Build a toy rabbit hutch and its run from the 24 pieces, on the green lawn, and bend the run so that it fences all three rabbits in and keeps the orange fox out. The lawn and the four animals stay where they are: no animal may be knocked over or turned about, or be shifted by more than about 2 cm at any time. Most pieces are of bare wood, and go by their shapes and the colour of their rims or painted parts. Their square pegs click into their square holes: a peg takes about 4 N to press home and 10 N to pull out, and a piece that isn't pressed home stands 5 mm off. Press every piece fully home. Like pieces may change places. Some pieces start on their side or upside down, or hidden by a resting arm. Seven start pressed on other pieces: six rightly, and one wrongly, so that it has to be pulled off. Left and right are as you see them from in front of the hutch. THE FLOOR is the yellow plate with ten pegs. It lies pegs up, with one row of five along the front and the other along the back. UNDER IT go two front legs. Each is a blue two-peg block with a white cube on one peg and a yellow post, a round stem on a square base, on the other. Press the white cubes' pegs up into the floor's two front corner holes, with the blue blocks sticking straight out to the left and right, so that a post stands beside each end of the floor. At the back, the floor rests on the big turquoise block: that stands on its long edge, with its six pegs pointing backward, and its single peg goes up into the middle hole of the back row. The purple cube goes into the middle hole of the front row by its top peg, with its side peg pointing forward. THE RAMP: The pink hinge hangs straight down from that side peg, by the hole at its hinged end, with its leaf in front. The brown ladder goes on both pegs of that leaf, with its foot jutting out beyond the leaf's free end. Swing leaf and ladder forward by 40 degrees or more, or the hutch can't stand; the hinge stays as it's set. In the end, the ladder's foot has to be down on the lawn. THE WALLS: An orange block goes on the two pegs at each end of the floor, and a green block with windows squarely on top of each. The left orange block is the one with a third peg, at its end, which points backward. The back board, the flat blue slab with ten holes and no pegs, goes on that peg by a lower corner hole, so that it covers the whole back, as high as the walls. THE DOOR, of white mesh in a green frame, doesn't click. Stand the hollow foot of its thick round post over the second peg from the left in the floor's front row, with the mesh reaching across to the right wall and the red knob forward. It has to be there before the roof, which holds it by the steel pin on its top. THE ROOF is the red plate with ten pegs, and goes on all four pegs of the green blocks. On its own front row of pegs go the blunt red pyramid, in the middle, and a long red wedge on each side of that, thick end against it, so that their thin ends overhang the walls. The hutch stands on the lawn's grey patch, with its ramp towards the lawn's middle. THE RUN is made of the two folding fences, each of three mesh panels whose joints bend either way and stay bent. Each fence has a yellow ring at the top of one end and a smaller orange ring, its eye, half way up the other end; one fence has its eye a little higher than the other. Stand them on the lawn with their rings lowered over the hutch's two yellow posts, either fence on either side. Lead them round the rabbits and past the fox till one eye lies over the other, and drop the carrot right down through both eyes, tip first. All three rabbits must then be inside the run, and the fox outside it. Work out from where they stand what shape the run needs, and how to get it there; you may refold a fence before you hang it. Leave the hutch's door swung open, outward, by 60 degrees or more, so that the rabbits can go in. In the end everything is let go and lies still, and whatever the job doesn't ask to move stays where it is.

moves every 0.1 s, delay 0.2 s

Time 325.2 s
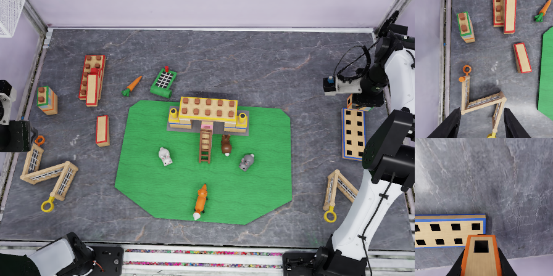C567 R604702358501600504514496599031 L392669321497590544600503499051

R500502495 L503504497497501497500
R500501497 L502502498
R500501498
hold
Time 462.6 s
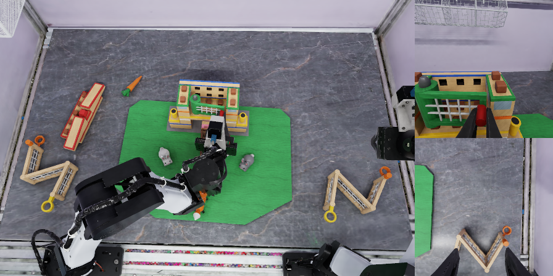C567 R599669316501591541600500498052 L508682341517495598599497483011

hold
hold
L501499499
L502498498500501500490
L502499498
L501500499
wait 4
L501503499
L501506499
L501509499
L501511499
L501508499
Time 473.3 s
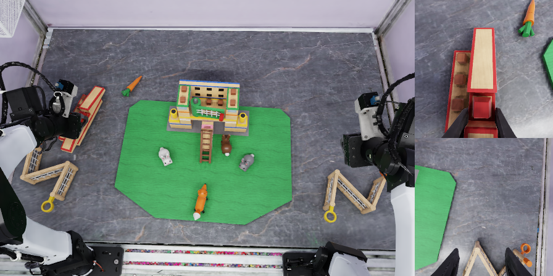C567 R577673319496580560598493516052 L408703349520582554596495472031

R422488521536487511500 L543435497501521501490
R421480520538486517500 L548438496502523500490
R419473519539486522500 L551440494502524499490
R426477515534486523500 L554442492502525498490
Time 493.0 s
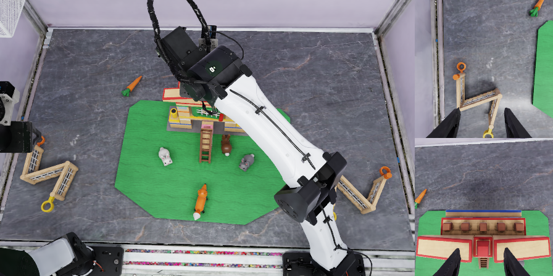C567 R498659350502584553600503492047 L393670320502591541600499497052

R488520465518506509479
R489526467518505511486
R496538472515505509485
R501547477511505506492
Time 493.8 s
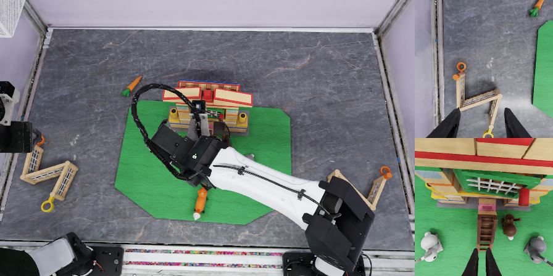C567 R495691324505580560600497495009 L393670320502591541600499497052

R503512508506504503500
R504512509506504502500
R507515508504504500500
R509517508503503499500
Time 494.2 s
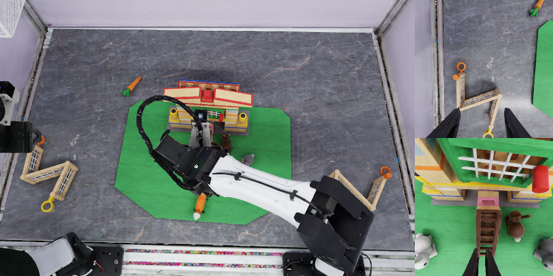C567 R495695324503579562600501495009 L393670320502591541600499497052

R508514507503503499500
R508512507503503499500
R509511507502503498500
R510512505501503498500
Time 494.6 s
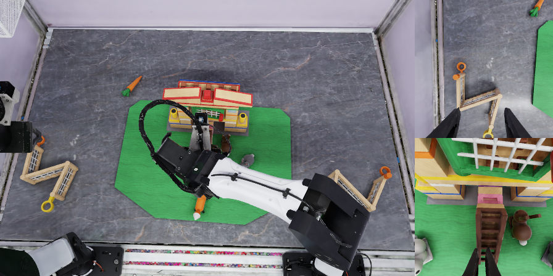C567 R494700324502578562600501494009 L393670320502591541600499497052

R512513503500502497500
R513514501499502496500
R513513501499502496500
R514512501499502496500
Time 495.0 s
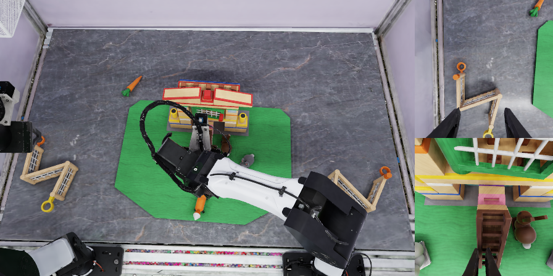C567 R494702325502578563600502494009 L393670320502591541600499497052

R515501498499502495500
R515491496500502495500
R512480496501503497500
R508469497503503499500
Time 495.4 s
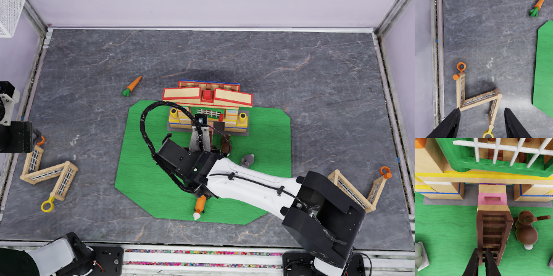C567 R494702325503578562600501494009 L393670320502591541600499497052

R508470499504503500500
R506473501505503502500
R506480502505503502500
R506484502504503501500
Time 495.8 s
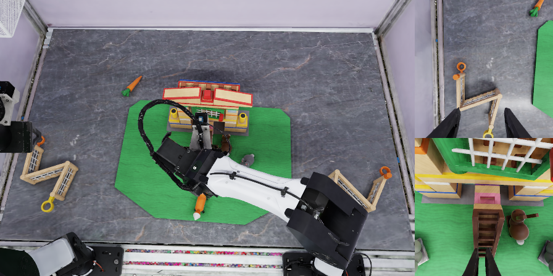C567 R495699324504579561600499494009 L393670320502591541600499497052

R506485502504503501500
R505485502504503501500
R504486502504503502500
R502490502503502501500
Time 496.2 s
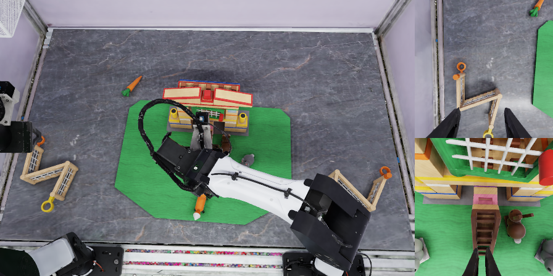C567 R496698324505579562600499493009 L393670320502591541600499497052

R501495502
hold
hold
hold
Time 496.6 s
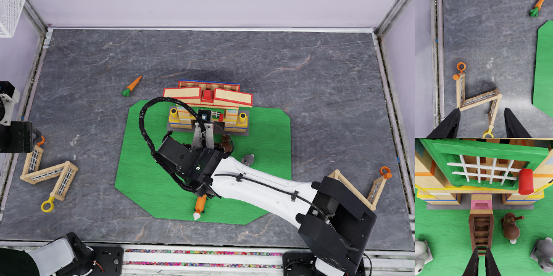C567 R497695324506576564600500491009 L393670320502591541600499497052

hold
R517492495495500495500 L513502501499496504500
R536484489490500489500 L525504501498492507500
R553475488485499490500 L544505505500489512494
R563471489482497492500 L552506508503484515494
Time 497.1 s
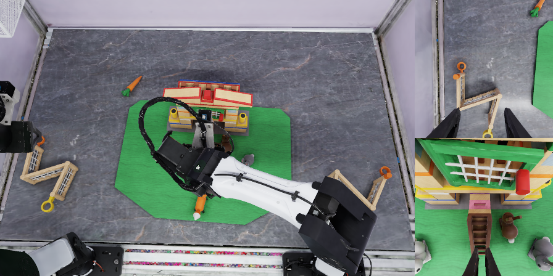C567 R500693323509578562600496491009 L398669321500591541600501497052

R572475491480495495500 L559506512508485515493
R574483489479492495500 L561506516512486513500
R575492486479489496500 L564505518516488511495
R574499483479487497500 L568504520518489508500
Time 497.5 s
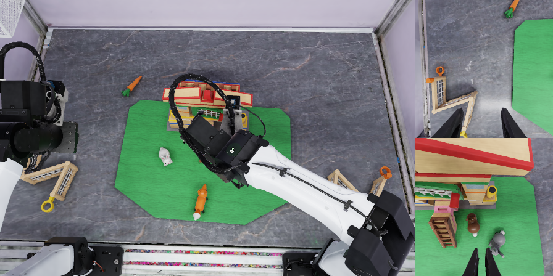C567 R521679324512584554599493489009 L423671322491589544599513494043

R572501484481485499500 L572506522520491506494
R570500485483484501500 L574506523522492503500
R567501486486482504500 L577502524526493499494
R565501487489481505500 L581496526529495495500
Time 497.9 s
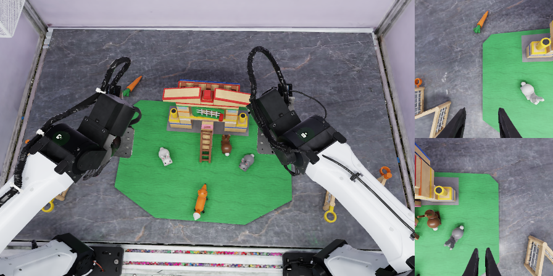C567 R548673322511590543599492492009 L451674323488582556598520492036

R565502488492482506500 L586492526530496489495
R564501490496483507500 L590490526531497485500
R561502492498486507500 L587493522528498482495
R557500495501489506500 L583496519525498481500
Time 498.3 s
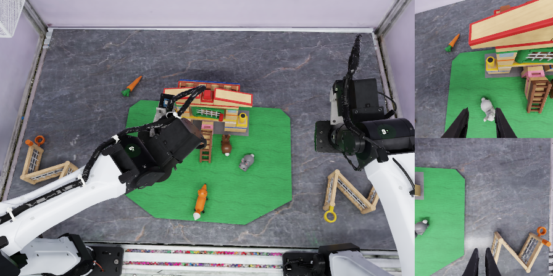C567 R573670319508592539600494494009 L476677326495571570598516491031

R545498498503491506500 L566498515521498485500
R538497503504493506500 L553499512517498488500
R518500505504492506500 L530502515513497493500
R502502506503492506500 L515505518509496497500
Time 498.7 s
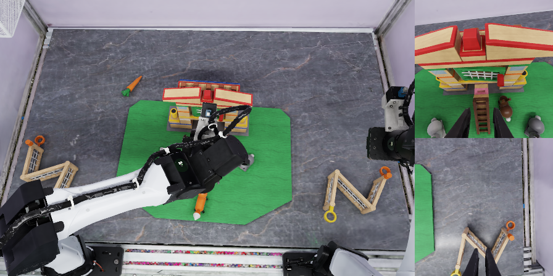C567 R598669314508592538599495491009 L503679328509557582599503488027

R491502507503492505500 L505504516507496499500
R490502507502493505500 L502502511505496501500
R491502507502494505500 L499500509505496501500
R491502507502494505500 L498500507504496502500
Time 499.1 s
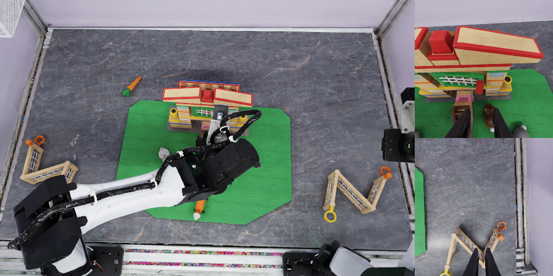C567 R602669314507592539600496492009 L508681330511553584599499487027

R492502506502496505500 L498502507504496502500
R494501505502497504500 L497502506504496502500
R497500503501498502500 L497502505503497502500
R499500502 L498500503502498501500
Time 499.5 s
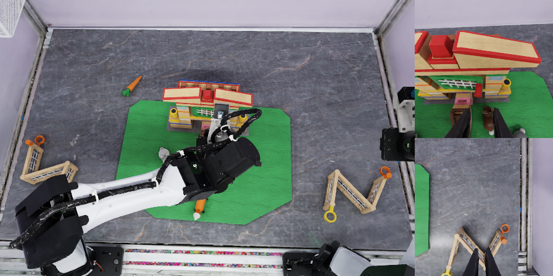C567 R600669315502592540600499496009 L508680331511552585599498488027

L498500502
hold
hold
hold
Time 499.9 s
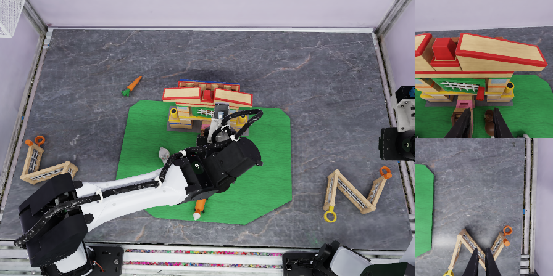C567 R599670316500592540600501498009 L508680332508549587600500491027

L500502499
L500502499
L500502499
L500502499
hold
L500502499
L503503505500505499500
L507505511500509498500
L502511514499510499500
L498514513499509500500
